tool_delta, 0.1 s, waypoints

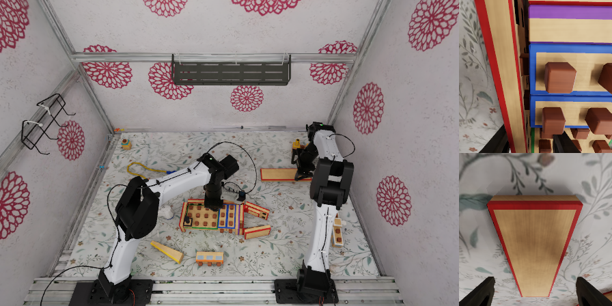R 283 843 589, -26 96 0, -1 0 -100, 86. L -66 829 420, 0 100 0, -5 0 -100, 42. Camera 890, -1 77 63, 100 1 0

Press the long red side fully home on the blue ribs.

R500500500500499499501 L500498497501499500483
